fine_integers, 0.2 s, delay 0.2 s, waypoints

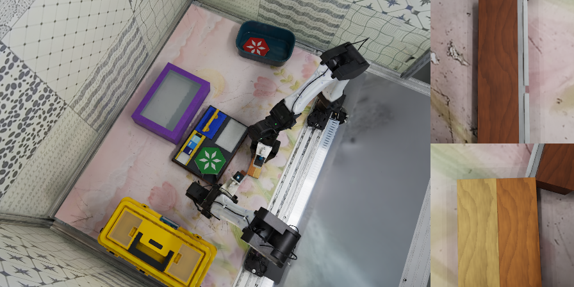R 148 10 17, -3 49 -87, 100 7 1, 47. L 198 191 20, -9 -47 -88, -97 23 -2, 30. Camera 158 376 1189, 14 -28 -95, -89 -45 0
14828,990,1728,-18599,-19927,-4990,4701,19789,19146,1962,16853,-21431,4516,2974

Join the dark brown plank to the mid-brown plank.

14879,1067,1826,-18682,-19765,-5088,180,19948,18799,1970,16722,-21660,4669,0
